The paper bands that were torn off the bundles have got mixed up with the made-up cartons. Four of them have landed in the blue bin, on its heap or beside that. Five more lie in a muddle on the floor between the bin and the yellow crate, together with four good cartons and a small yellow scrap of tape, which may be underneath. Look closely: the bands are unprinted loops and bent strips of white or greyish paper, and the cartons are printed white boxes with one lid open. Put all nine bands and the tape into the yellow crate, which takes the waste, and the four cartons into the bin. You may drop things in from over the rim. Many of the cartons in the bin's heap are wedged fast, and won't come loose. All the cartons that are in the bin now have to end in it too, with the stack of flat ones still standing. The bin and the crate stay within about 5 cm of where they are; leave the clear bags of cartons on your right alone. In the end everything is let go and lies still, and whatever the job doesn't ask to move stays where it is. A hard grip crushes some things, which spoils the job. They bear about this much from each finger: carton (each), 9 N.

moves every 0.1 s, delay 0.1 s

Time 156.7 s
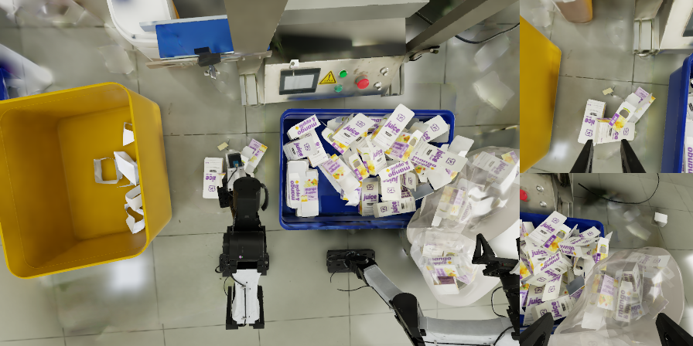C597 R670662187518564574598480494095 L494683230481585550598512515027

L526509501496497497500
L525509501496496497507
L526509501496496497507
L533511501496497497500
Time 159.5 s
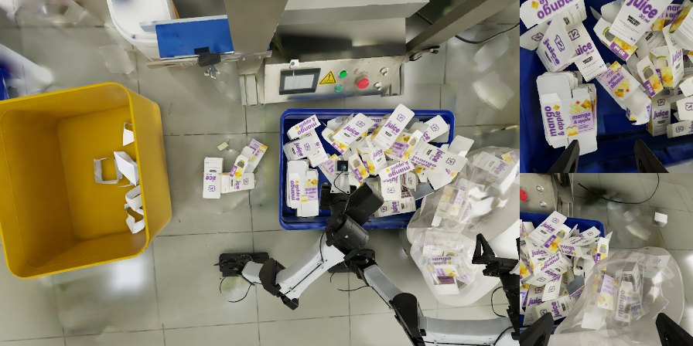C597 R670662187518564574598480494095 L571702215520594527598480497056

L526519486494499498500
L528520485494499498500
L529519486495499498500
L533522483494499497500
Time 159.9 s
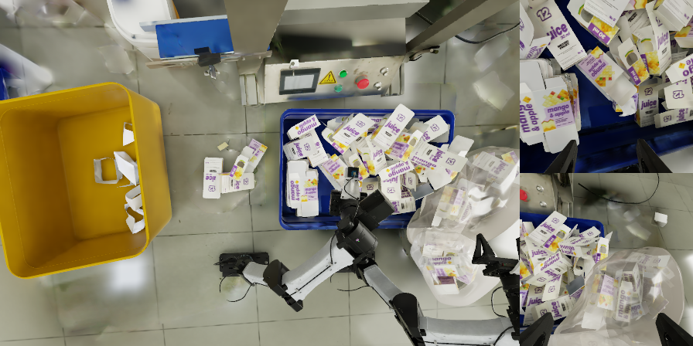C597 R670662187518564574598480494095 L581705209525594523597476495056

L526521486495499499500
L526524486494499499508
L526527487494499498508
L530532484494499498500
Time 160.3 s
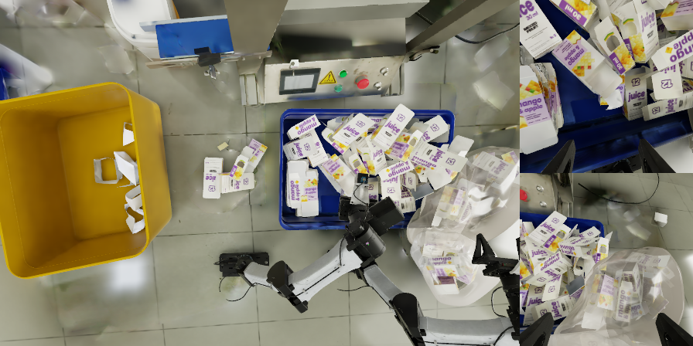C597 R670662187518564574598480494095 L590709203529594518596471493064

L523528487495499499500
L522531489495498501500
L519535491495497504500
L516539492494497507500
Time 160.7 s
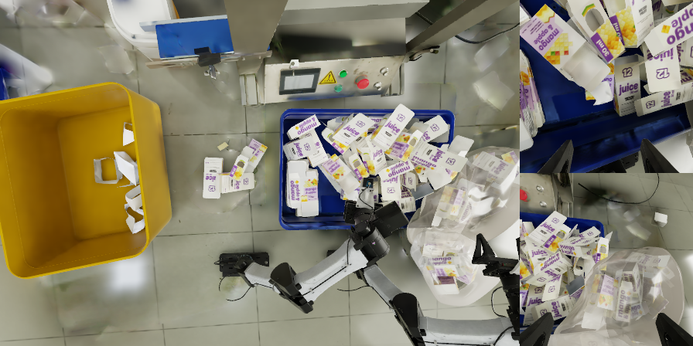C597 R670662187518564574598480494095 L598716198532594513595469493064

L512548491494497509500
L509550491494497510500
L505544494495496508500
L503541496496496508500
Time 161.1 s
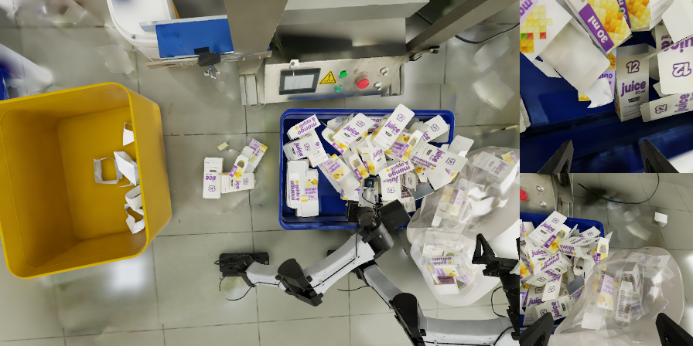C597 R670662187518564574598480494095 L603728194526596507597475494064

L500539497497496507500
L500535497498497507500
L499531497498497507500
L498527499499497506500
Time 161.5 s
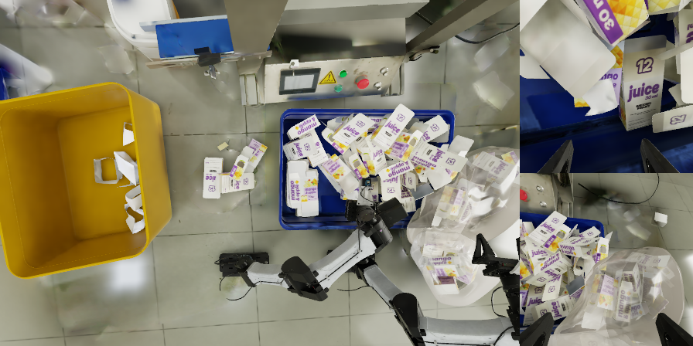C597 R670662187518564574598480494095 L605736192523597505597477495064

L496526499499497505500
L494524500499497505500
L494521500500497505500
L496519500500497505500
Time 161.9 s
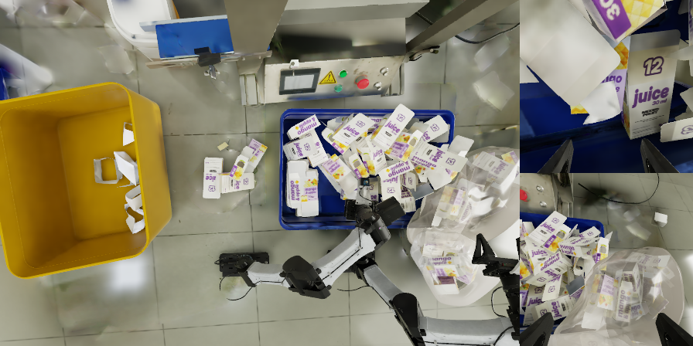C597 R670662187518564574598480494095 L605740192522597504597478496064

L495520499500498505500
L494520499500498505500
L493518499500498506500
L493514500500497505500
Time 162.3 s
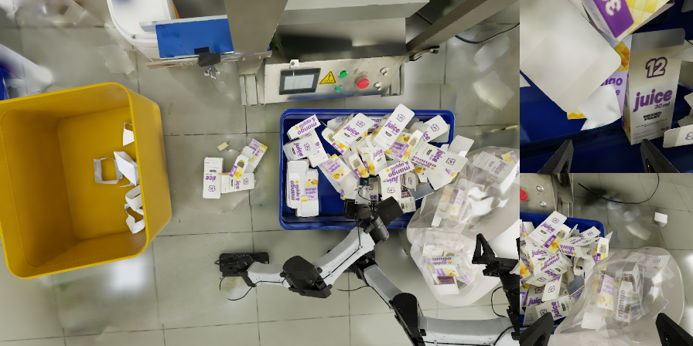C597 R670662187518564574598480494095 L605743192522597504597478496064

L494511501500497505500
L493511500500497505500
L492512500500498506500
L492512500500498506500
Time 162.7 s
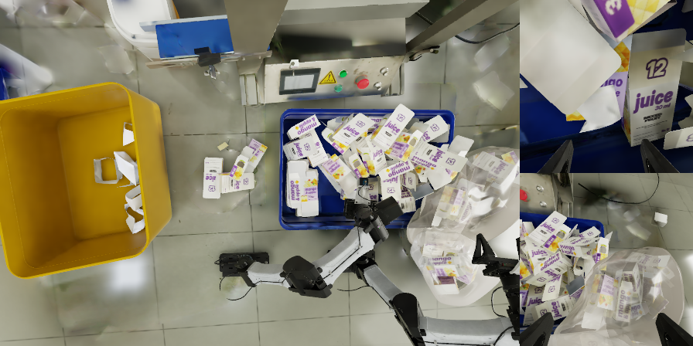C597 R670662187518564574598480494095 L606743192523597505597477496064

L492511500499498505500
L493509499499498504500
L495505499499499503500
L497502499
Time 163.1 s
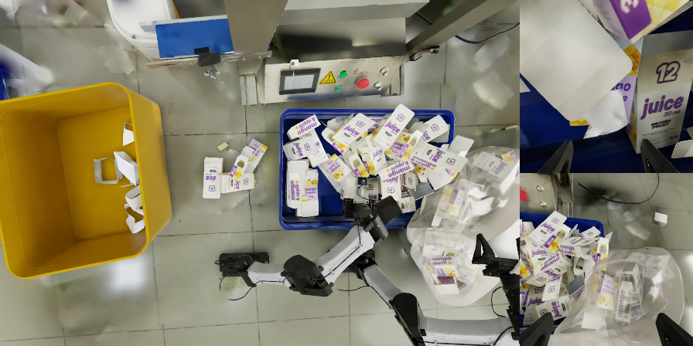C597 R670662187518564574598480494095 L605746192519598505598481498064

hold
hold
L501498500
L501497501
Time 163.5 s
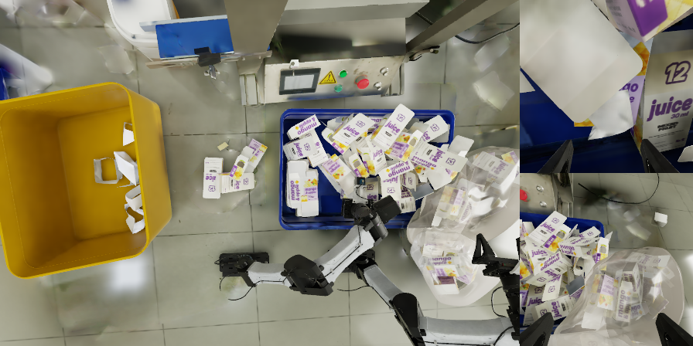C597 R670662187518564574598480494095 L604746192518598504598482498064

L501498501
L502498501
L502497501
L502497501
L502498501
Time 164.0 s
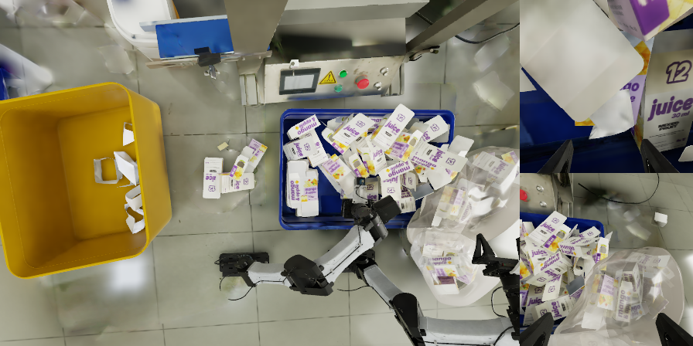C597 R670662187518564574598480494095 L604746192518598505598482498064

hold
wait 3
L502506495
L503512490500501500500
L503517490
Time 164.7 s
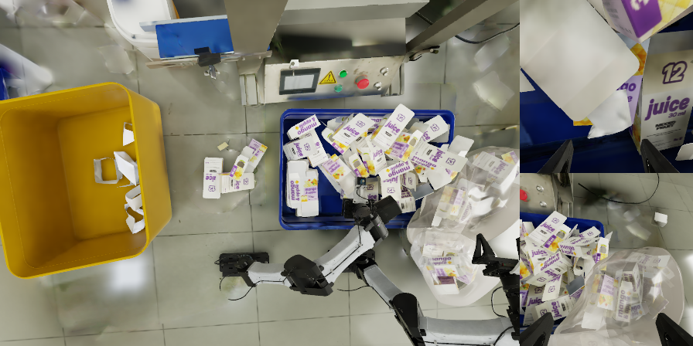C597 R670662187518564574598480494095 L604746191518598505598482497064

L502520491
L502518496
L502518500
L501516500
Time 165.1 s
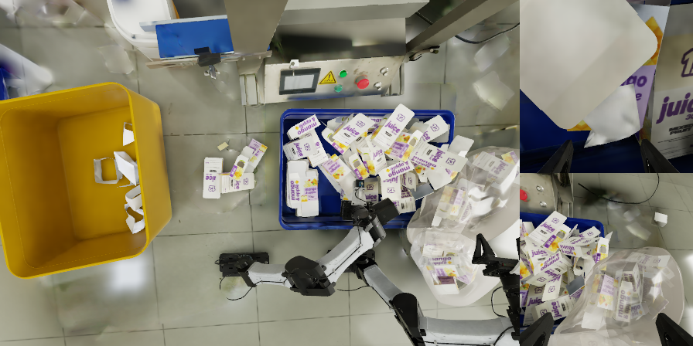C597 R670662187518564574598480494095 L604752189517598504598483496064

L501514500
L500512500
L500510500
L499509499500500500495
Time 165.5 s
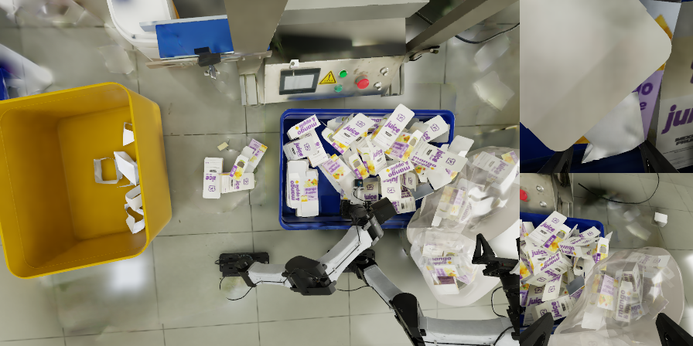C597 R670662187518564574598480494095 L605754189518598504598482496064

L498508499500500500495
L498507498500500500494
L498506498500500500494
L498505498500500500494
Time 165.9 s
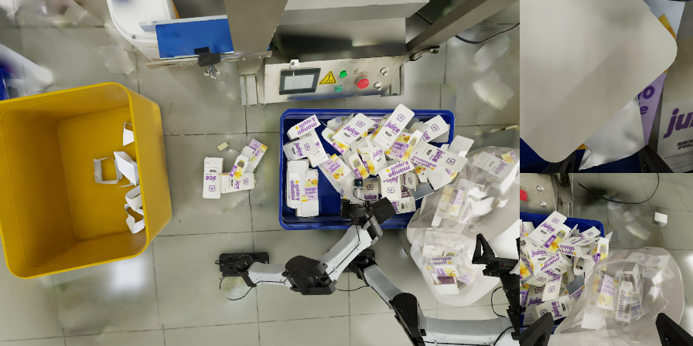C597 R670662187518564574598480494095 L605755189519598505598481496055

L498503499500500500494
L499500499500500500494
L500498500500500500494
L500498500500500500494
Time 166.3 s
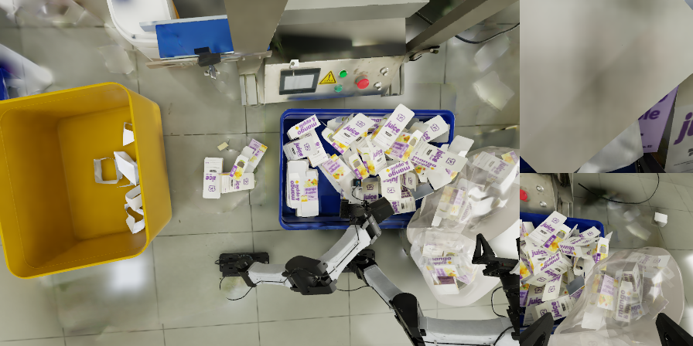C597 R670662187518564574598480494095 L604756189518598504598482496048

L500498500500500500494
L500498500500500500494
L501498500501500500494
L501498500501500500494
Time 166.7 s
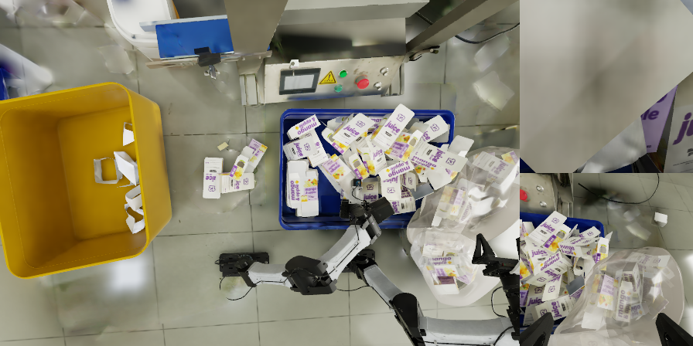C597 R670662187518564574598480494095 L605756189518598504598482496041

L501498500501500500494
L501498501500500500494
L500498501500500499495
L500498501500500499495
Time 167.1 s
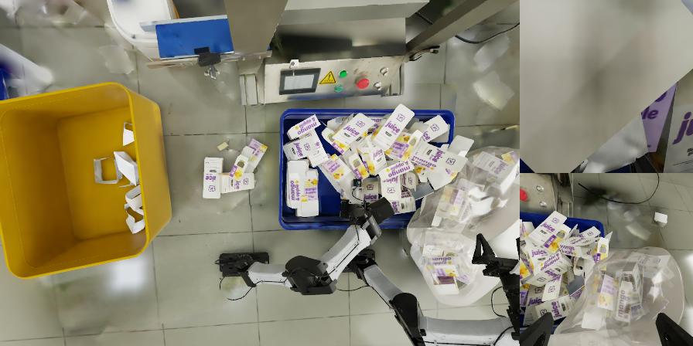C597 R670662187518564574598480494095 L605756189518598504598482496039

L500493498497500499507
L499487495493500499500
L499482492489500499500
L499479490487500499500
L495477491487500500500
